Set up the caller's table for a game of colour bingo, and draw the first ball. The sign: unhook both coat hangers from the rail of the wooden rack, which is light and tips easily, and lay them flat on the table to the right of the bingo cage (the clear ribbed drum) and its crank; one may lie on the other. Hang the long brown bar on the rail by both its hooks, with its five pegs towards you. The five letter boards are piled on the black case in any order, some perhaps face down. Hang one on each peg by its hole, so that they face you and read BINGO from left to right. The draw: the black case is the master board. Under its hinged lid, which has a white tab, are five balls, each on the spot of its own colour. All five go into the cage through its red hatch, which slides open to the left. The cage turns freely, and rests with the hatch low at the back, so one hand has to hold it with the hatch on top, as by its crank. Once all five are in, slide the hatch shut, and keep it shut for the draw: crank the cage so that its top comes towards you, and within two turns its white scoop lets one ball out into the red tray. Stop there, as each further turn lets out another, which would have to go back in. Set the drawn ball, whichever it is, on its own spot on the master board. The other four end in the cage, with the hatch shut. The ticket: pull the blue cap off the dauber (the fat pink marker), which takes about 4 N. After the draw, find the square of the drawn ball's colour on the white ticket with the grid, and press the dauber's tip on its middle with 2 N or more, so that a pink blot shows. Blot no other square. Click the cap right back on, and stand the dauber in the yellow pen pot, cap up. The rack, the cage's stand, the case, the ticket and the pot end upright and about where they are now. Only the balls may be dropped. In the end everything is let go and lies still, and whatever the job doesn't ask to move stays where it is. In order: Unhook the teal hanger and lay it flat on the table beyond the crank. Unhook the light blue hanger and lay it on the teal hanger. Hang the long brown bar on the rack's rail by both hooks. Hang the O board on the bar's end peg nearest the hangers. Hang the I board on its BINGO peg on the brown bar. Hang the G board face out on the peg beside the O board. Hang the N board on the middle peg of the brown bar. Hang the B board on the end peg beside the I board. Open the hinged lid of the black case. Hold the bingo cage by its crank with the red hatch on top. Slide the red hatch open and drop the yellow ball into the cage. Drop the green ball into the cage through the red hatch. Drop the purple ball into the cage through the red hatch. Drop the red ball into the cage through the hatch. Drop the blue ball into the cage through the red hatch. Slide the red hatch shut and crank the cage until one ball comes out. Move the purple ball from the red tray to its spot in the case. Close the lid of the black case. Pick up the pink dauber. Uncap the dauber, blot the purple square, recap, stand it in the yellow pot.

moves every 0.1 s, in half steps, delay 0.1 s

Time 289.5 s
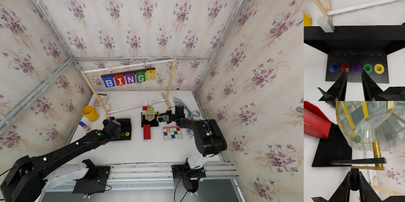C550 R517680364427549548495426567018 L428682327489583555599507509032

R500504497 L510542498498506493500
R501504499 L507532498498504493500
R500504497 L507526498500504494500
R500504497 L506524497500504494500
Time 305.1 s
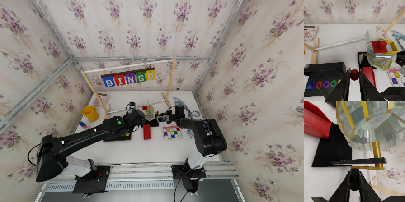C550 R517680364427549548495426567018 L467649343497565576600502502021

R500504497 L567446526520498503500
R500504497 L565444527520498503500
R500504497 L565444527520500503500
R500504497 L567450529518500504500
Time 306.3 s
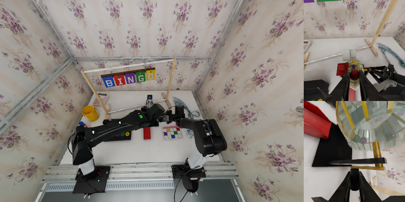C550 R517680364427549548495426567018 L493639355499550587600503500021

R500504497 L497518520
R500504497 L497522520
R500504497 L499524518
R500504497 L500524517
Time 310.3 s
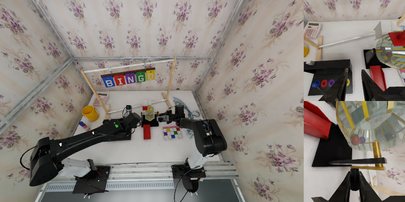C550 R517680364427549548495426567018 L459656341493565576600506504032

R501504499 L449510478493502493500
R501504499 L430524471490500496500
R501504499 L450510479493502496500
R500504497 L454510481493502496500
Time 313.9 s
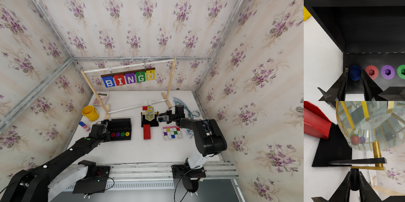C550 R517680364427549548495426567018 L410693325494584553600503507032

R500504497 L503494503
R501504499 L501496501
R500504497
R501504499
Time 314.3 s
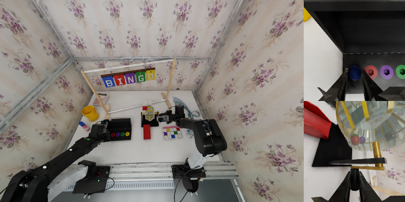C550 R517680364427549548495426567018 L410693326494584554600503506032

R501504499
R500504497
R500504497 L500500500500500500485
R500504497 L500500500500500500485
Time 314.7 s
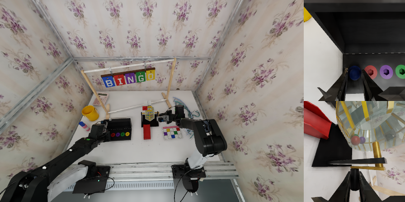C550 R517680364427549548495426567018 L410693326495584554600502506028

R501504499 L500500500500500500492
R501504499
R500504497
R500504497
R500504497 L501468499500500500506
R501504499 L500436497
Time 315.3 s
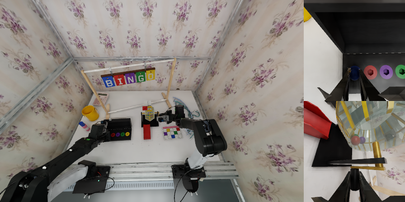C550 R517680364427549548495426567018 L410692326495584554600502506021

R501504499 L513400498501500501500
R500504497 L527380501504500501500
R500504497 L557400502503500503500
R500504497 L576424505503500506500
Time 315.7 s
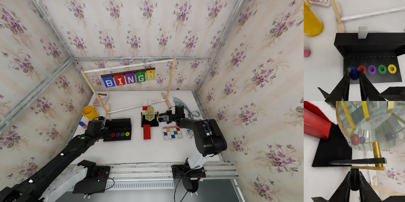C550 R517680364427549548495426567018 L414676328497580560600500505021

R501504499 L577448510504496507500
R500504497 L565454519507490507500
R500504497 L556456526511486505500
R501504499 L534460522511486505500
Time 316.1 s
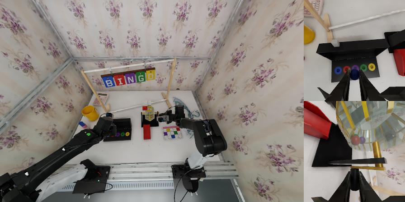C550 R517680364427549548495426567018 L429668330500579561600501499021

R500504497 L539454526516488504500
R500504497 L546454528516490504500
R500504497 L563448530516492504500
R500504497 L546456525514492503500
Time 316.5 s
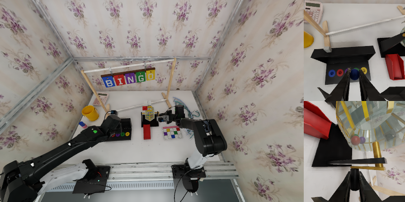C550 R517680364427549548495426567018 L436664332498576565600501501021

R501504499 L544456526516492504500
R501504499 L547456526517492505500
R500504497 L565448530517494505500
R500504497 L548456525516494504500
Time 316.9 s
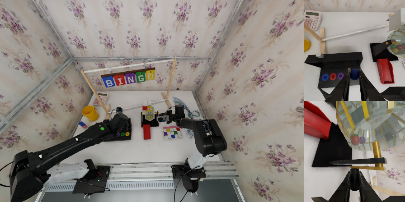C550 R517680364427549548495426567018 L448658337498572570600501501021

R501504499 L546456525516494504500
R500504497 L548456525517494505500
R500504497 L568448530517496505500
R501504499 L551458522514496505500
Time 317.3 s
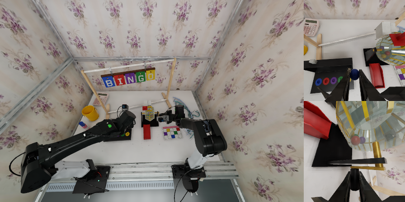C550 R517680364427549548495426567018 L456653340498568574600500502021

R501504499 L547460523514494505500
R500504497 L548460522516494507500
R500504497 L565452527517496508500
R500504497 L550462521514496508500
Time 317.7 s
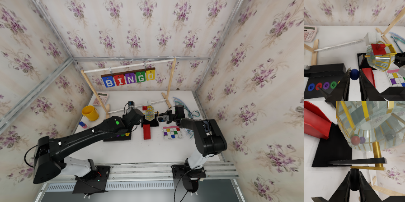C550 R517680364427549548495426567018 L468647344499562578600500501021

R501504499 L547462521514496508500
R501504499 L550462521514496508500
R500504497 L565456525517496508500
R500504497 L550466518514498508500
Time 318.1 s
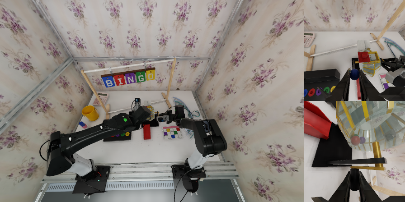C550 R517680364427549548495426567018 L478641348500557582600500501021

R500504497 L548470519514496508500
R500504497 L550470523514496508500
R500504497 L558468526514498508500
R501504499 L544494526511498511500
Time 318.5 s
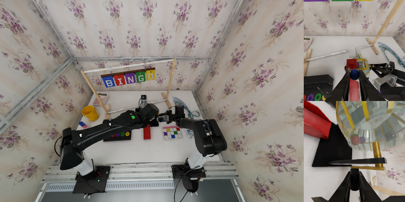C550 R517680364427549548495426567018 L487636352500552585600498501021

R500504497 L526514525509498511500
R500504497 L514522525507498510500
R501504499 L512522525507498507500
R501504499 L507520521507498507500
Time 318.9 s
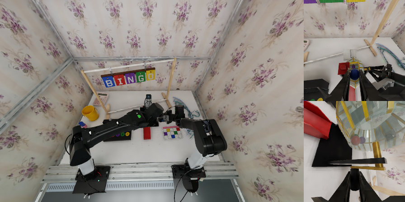C550 R517680364427549548495426567018 L493638354500550586600500499021

R500504497 L502524521504496507500
R501504499 L496528521503496508500
R500504497 L496530521503496508500
R500504497 L496530518502496510500
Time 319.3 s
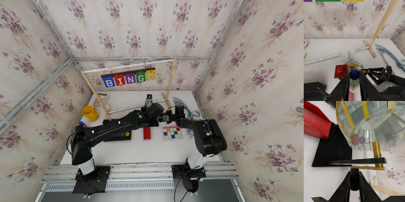C550 R517680364427549548495426567018 L494639356501549587600499499021

R500504497 L499530518503498508500
R501504499 L499528516502498510500
R501504499 L497522511500498508500
R500504497 L499516510502498507500
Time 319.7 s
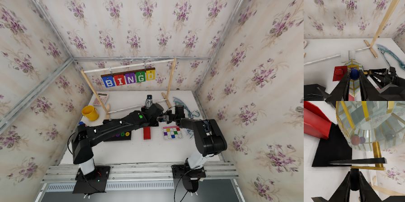C550 R517680364427549548495426567018 L494642358500549587600500500021

R500504497 L499514507502498507500
R500504497 L499514507502498507500
R501504499 L497516506500498508500
R501504499 L497514506500496508500
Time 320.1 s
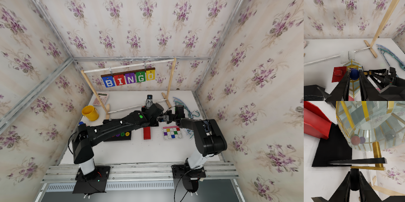C550 R517680364427549548495426567018 L494642358501548588600500499021

R500504497 L494508506500496506500
R500504497 L494500503
R500504497 L496492501
R501504499 L497490500
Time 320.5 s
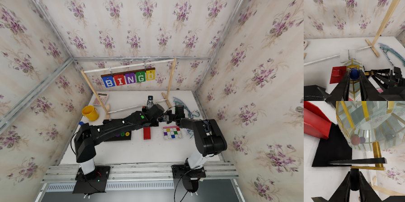C550 R517680364427549548495426567018 L494645359498549587600503500021

R501504499 L499492499
R500504497 L500492500
R500504497 L501492501
R500504497 L501492501
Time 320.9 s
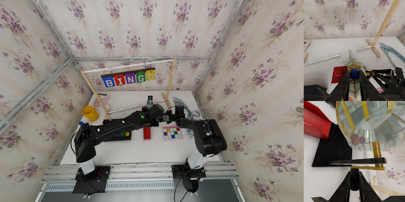C550 R517680364427549548495426567018 L493645359497549587600504501021

R501504499 L503494500
R500504497
R501504499
R500504497
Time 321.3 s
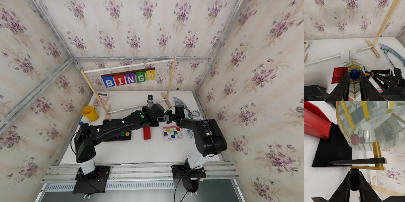C550 R517680364427549548495426567018 L493644359497548587600504501021

R500504497 L500500500500500500514
R501504499 L500500500500500500511
R501504499 L500500500500500500506
R501504499
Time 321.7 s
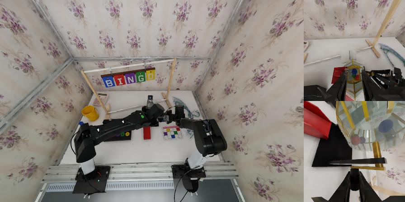C550 R517680364427549548495426567018 L493644359497548587600504501032

R500504497
R500504497
R500504497 L501480496
R500504497 L503462491
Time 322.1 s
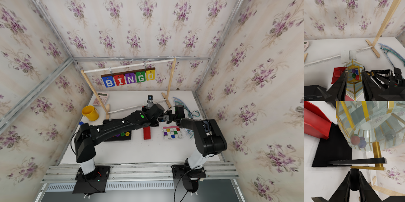C550 R517680364427549548495426567018 L493644359497548587600504501032

R500504497 L491460492501500499510
R501504499 L476474490500500500510
R500504497 L457494489497502503520
R500504497 L443496492499502501514
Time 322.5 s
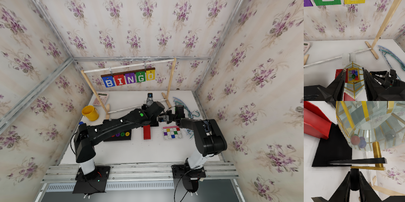C550 R517680364427549548495426567018 L493639359497548588600503501044

R500504497 L455494495500502500508
R500504497 L480492497
R501504499 L503506497500506494500
R501504499 L506526497499506496500
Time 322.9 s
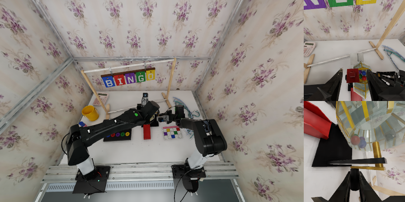C550 R517680364427549548495426567018 L486638359495548588600505504055

R500504497 L506538497497506497500
R500504497 L507540498500506497500
R501504499 L520528500500506497500
R501504499 L533518501500504497500
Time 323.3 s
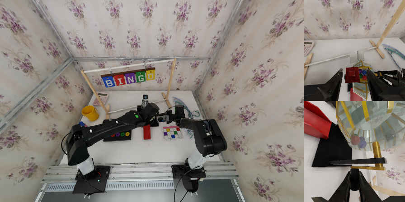C550 R517680364427549548495426567018 L486643359495548588600505503055

R500504497 L542510502499504496500
R501504499 L550510501
R501504499 L547512498
R500504497 L549512492
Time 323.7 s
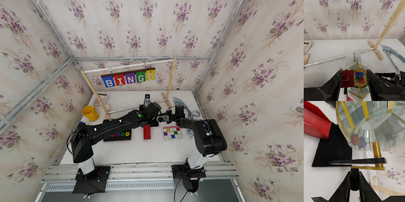C550 R517680364427549548495426567018 L490643361496548588600503503055

R500504497 L552512492
R501504499 L552512492
R501504499 L538512490
R500504497 L525512488
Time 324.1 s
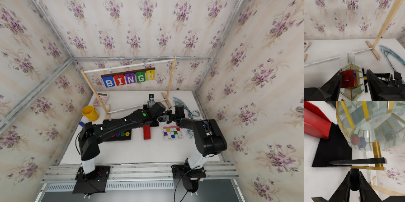C550 R517680364427549548495426567018 L496643362496548588600504503055

R500504497 L517512488
R501504499 L515512490
R500504497 L515512490
R500504497 L515512490
